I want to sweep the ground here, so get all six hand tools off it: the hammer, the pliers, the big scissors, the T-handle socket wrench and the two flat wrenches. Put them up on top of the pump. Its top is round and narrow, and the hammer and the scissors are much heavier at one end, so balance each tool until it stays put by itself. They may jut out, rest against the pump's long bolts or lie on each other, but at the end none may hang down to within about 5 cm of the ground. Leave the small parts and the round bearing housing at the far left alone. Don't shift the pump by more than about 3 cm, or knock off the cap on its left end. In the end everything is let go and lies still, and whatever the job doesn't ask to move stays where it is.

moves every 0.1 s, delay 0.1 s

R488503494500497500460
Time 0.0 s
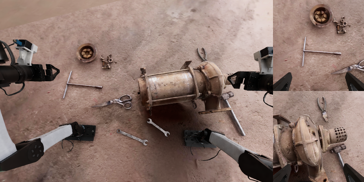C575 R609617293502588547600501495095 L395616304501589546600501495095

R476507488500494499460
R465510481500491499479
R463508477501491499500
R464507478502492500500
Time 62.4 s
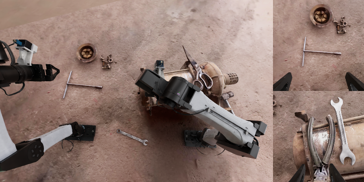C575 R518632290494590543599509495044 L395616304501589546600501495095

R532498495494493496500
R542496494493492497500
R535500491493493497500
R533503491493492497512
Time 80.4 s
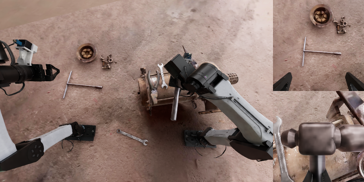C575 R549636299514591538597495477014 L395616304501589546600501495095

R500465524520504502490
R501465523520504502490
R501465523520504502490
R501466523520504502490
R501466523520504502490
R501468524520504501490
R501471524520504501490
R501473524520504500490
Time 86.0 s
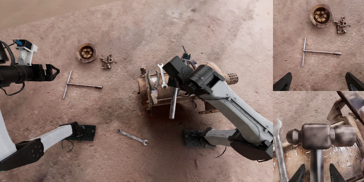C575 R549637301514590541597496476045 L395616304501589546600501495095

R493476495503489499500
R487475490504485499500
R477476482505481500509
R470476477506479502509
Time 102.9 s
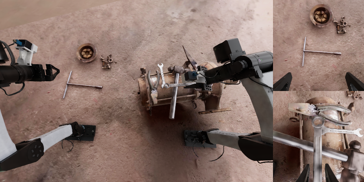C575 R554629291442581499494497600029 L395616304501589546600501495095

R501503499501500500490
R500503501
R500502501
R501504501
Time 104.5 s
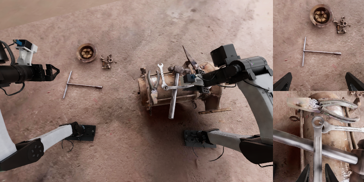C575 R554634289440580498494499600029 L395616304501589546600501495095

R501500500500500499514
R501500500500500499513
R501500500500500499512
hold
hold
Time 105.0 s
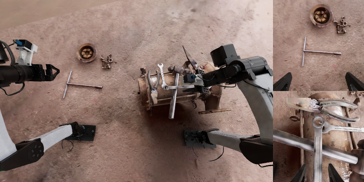C575 R554634289440580497494499600041 L395616304501589546600501495095

hold
R500496501 L499506502500495500460
R500493501 L499513504499490500460
R500489501 L497523506499482501469
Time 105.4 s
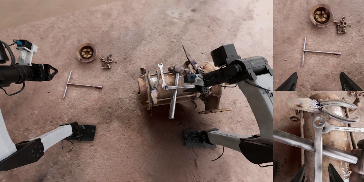C575 R554633289440580498494498600041 L395617304500589546600501497065

R501489500 L496527508500477502489
R503491500499503498500 L494528510502472502494
R505495500499507497500 L491526511504469503500
R512496500500512495500 L490526512505468503500
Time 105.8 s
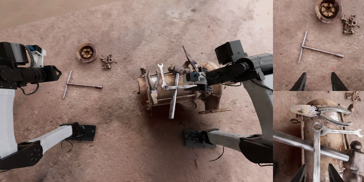C575 R554628290440580500495496600041 L396628305492591540599502515044

R518493501502516494500 L490526512506467504500
R529490503504521493500 L490527511506467504500
R537490506505524492500 L490529511506467504500
R542494508505527491500 L489533511505467504500
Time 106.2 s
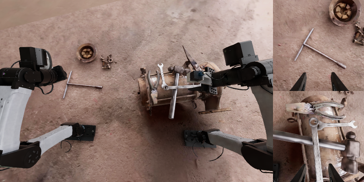C575 R559624289444582510510494599041 L396638306479590537591504541044

R542497509504527490500 L490536510505467505500
R542498510504527490500 L490537508505467505500
R542498512505527490500 L491536507506467505500
R543498514505528490500 L490536506506467506500
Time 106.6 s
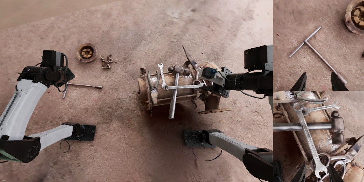C575 R571621290455585527534488593041 L396650308467590530576506565044

R544498515506528491500 L491537504506468506500
R544498516506528491500 L491538502506468506500
R545498517507528491500 L491539500506468507500
R545497518507528491500 L491539499506468507500
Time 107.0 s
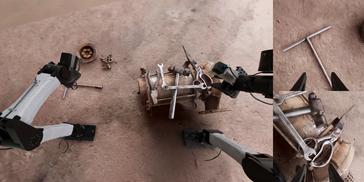C575 R584620292471587540556481581041 L395663310457588521553506584044

R547496519507529491500 L491540497506469508500
R545496520507527492500 L492537496506471507500
R541496519507525493500 L492532495505474507500
R535496517507521493500 L492526494504478507500
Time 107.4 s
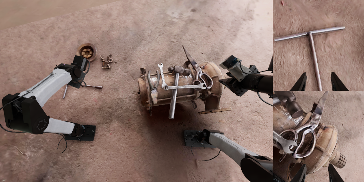C575 R596619295489587549573474563041 L395676311450586511527504596044

R526498514506515495500 L493516494503485507500
R523498513506513495500 L494507494501491506500
R521498512505512496500 L494500495500495506500
R520498512505512496500 L493499494499497506500
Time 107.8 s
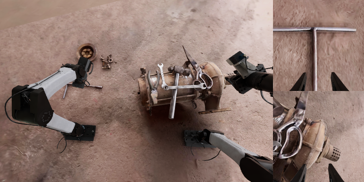C575 R602618298499585552580469552041 L395682311447585507513500599044

R519498512505511496500 L494500494498499506500
R518498512505510496500 L494500493497499505500
R518499511505510496500 L494500493496500505500
R518499511504509496500 L494500492496500505500
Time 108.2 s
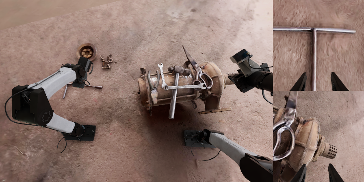C575 R606617299505584554583466545041 L395682311447584508511498599044

R517499511504509497500 L494500492496500505500
R514499510504507497500 L494500492496500505500
R511499510504505497500 L494500492496500505500
R509500510503504498500 L494500492496500505500
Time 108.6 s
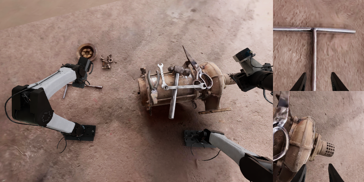C575 R608617299508584554585465541041 L395682311447584508511498599044

R508500509503504498500 L495500492496500505500
R508500509503504498500 L496501493496500504500
R508500509503503498500 L497501494497500503500
R508500509503503498500 L498501495497500502500
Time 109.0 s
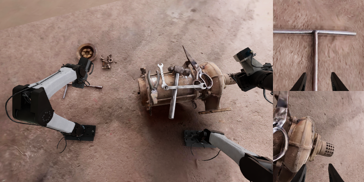C575 R608617299509583554585465540041 L394682311444583507511500599044

R508500509503503498500 L499501495
R507500509503503498500 L499501495
R507500509503503498500 L499501496
R507500509503503498500 L499501496
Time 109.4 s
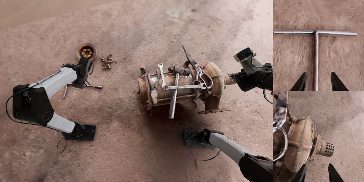C575 R608617299509583554585465540041 L394682310444582506511500599044

R507500509503503498500 L499501496
R507500509503503498500 L499501496
R506501508502502498500 L499501496
R505501505 L499501496
R503501503 L499501496
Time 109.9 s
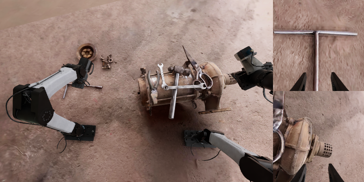C575 R609617301511582556585463538041 L394682310443582506511500599044

R502500501 L500500497
hold
hold
hold
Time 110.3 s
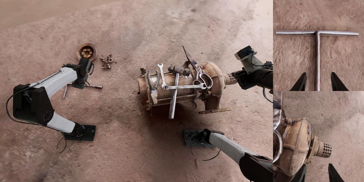C575 R610617301511582556585463537041 L394682310443582505511502599044

hold
L501503499
L501506499
L501506499
L502507500
L503508501
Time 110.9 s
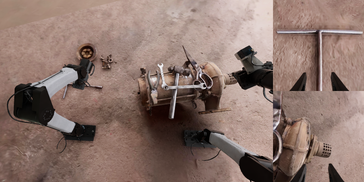C575 R610617301512582556585463537041 L394683308443582503511504599044

L503507502
L502507502502501499500
L503508503503501499500
L502506503503501499500
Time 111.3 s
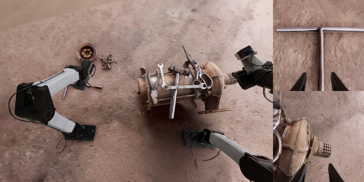C575 R610617301512582556585463537041 L394685308442582503511504599044

L503507504
L503507505
L503507504
L503508503
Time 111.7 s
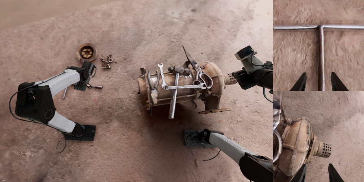C575 R610617301512582556585463537041 L395687307443582504512504599044

L502508504
L502508504
L502509504
L502509504
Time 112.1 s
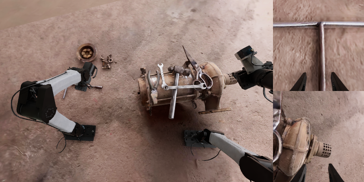C575 R610617301512582556585463537041 L395689307442582504512504599044

L502508504
L503508504
L504509504
L504509503
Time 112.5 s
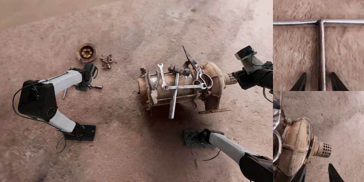C575 R610617301512582556585463537041 L395690307442581504512504599044

L505511503
L500500500500500500500
hold
hold
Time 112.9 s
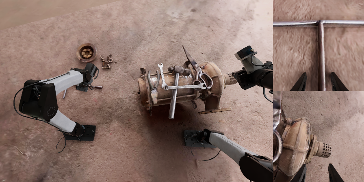C575 R610617301512582556585463537041 L395690307440580505513503599044

hold
L500500500500500499460
L500500500500500499460
L500501500500500499480
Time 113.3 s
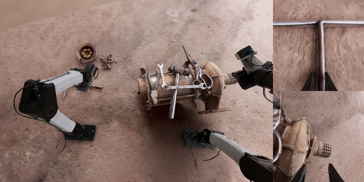C575 R610617301512582556585463537041 L395690307440580505513503599016

L501501500500500499490
L501501500500500499490
L501501500500500499490
L500493500
L499486501501500500490
L498472502501500501490
L498459503
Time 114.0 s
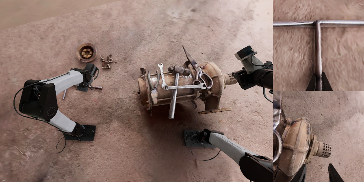C575 R610617301512582556585463537041 L395690306440580503513505599011

L500454508505505501490
L502455511507511501490
L507459510507517501490
L512462510506522502490
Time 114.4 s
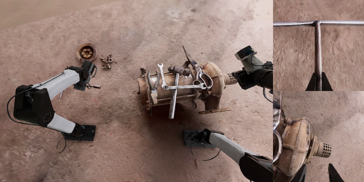C575 R610617301512582556585463537041 L396681308441580508517502599011

L520463510506525503490
L526462514507526502490
L533461515508526501490
L536462515508525501490
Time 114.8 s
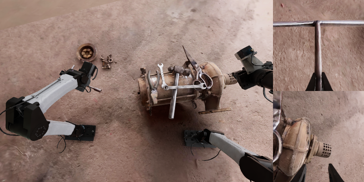C575 R610617301512582556585463537041 L402674308445580523540501592011

L538462514508524500490
L539462513508524499490
L530465513508518499490
L532462514509517497490
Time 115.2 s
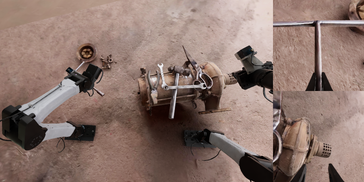C575 R610617301512582556585463537041 L413668308452580536562502579011

L536460515509518496490
L532463514509516496490
L536461514510517495490
L539459514510519494490
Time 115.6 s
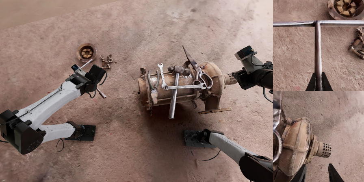C575 R610617301512582556585463537041 L422663309459580544574501567011

L534462513510516494490
L537459514510517493490
L540457514511518493490
L536459514511516493490
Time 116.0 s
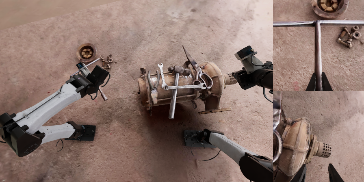C575 R610617301512582556585463537041 L430659309467580550584501554011

L540457514512518492490
L542454514512519491490
L539455515512516491490
L544451515513517489490
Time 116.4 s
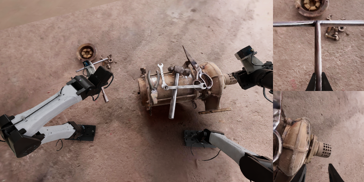C575 R610617301512582556585463537041 L439655309476581554592502539011

L547450515514519489490
L541454514513517490490
L545451513513518489490
L548449513513519489490
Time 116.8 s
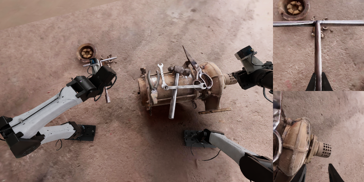C575 R610617301512582556585463537041 L448650310487580559597500523011

L544451513513517489490
L548450512513518488490
L550451512512520489490
L546454512512517489490
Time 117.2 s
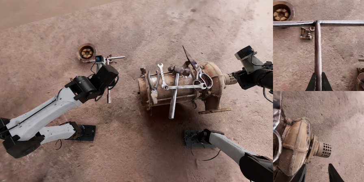C575 R610617301512582556585463537041 L457644310498579562600497506011

L550452510512519488490
L552450509512520488490
L548452509512518488490
L551449508512519487490
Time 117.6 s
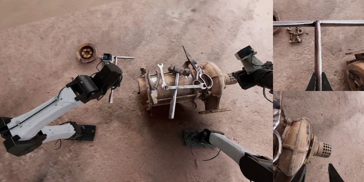C575 R610617301512582556585463537041 L467640310509578562599497489011

L553448506512521487490
L548450507512518487490
L551448505513520487490
L554446503513522487490
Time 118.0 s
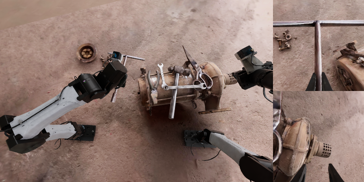C575 R610617301512582556585463537041 L477635309520578560596496472011

L548448505512518486490
L552446503513520485490
L553445500513522485490
L547448502513519485490
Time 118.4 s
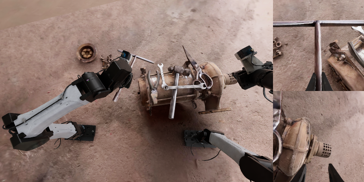C575 R610617301512582556585463537041 L486632308530577556590497456011

L551446500513521485490
L554444499513523484490
L548446501513519484490
L550446497513521484490
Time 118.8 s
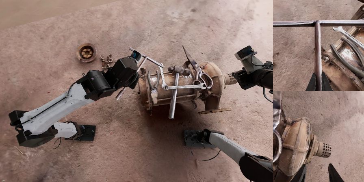C575 R610617301512582556585463537041 L496629306540576551581497441011

L552447495513523484490
L559446494514527484490
L562448492514529484490
L559451491514528485490
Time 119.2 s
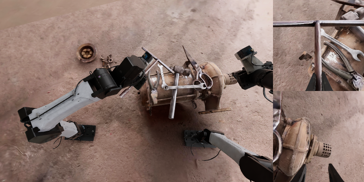C575 R610617301512582556585463537041 L507628304549575544568499426011

L554453492513526485490
L547454493512523485490
L540456494511520485490
L535457495510517485490
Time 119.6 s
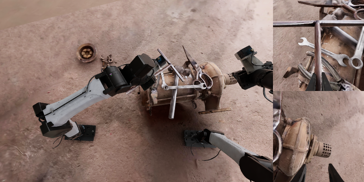C575 R610617301512582556585463537041 L518629302557574535551501414011

L531457495510515485490
L530456496509513484490
L529455497509512484490
L529455498509512483490
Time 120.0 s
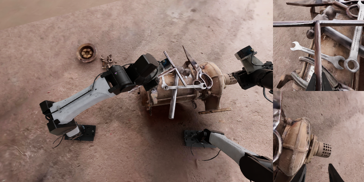C575 R610617301512582556585463537041 L522631301559575529542502409011

L528455498509511483490
L528455497508511483490
L526453499508509483490
L524451499508508483490
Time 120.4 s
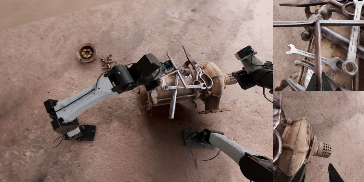C575 R610617301512582556585463537041 L524632301560576526537503407011

L521451499508506483490
L520451500508506483490
L520452500508506482490
L520451501508505482490
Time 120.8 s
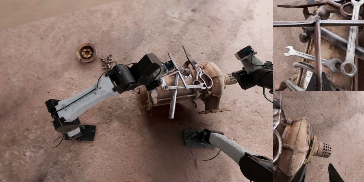C575 R610617301512582556585463537041 L525632300560576525535503406011

L520452500508505482490
L520452501508505482490
L520451501508505482490
L520451501508505482490
L520452501508505482490
L520452501508505482490
L520451501508505482490
L520452501508505482490
L520451501508505482490
L520451501508505482490
L520452501508505482490
L520452501508505482490
L520451501508505482490
L520451501508505482490
L520451501508505482490
L520452501508505482490
L520452501508505482490
L520452501508504482490
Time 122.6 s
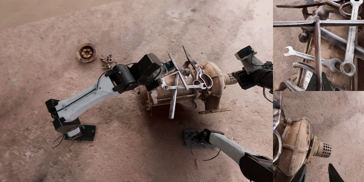C575 R610617301512582556585463537041 L525632300561576524534503406011

L519452502508504483490
L519453502508504483490
L518453503508504483490
L518455503507504484490
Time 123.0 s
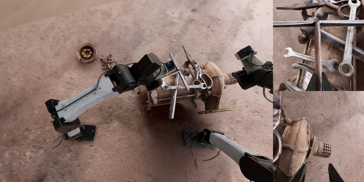C575 R610617301512582556585463537041 L526631300561575524534503406011

L517456503507503484490
L517456503507503484490
L516460503507503485490
L516460503507503485490
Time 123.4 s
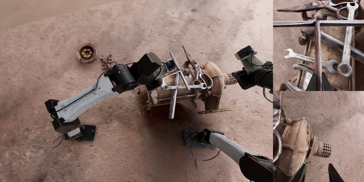C575 R610617301512582556585463537041 L526630300562574524533503406011

L517463503507503485490
L519465502507504486490
L519466502506504486490
L520469502506504486490
L521472502506504487490
L521473502506504487490
L522475503506505487490
L522475503506505487490
L521474504506505487490
L521475504506504486490
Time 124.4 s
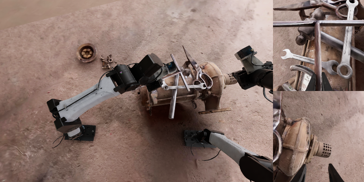C575 R610617301512582556585463537041 L527632299562575523532503405011

L520476504506504486490
L520475504506503486490
L518477503506503486490
L518477503506503486490
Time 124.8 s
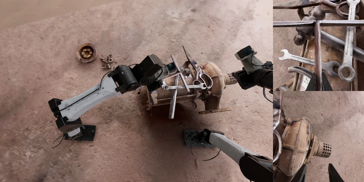C575 R610617301512582556585463537041 L527634299562575522531503405011

L518475503506503486490
L513476502505503489490
L511478501505503490490
L510479501505502491490
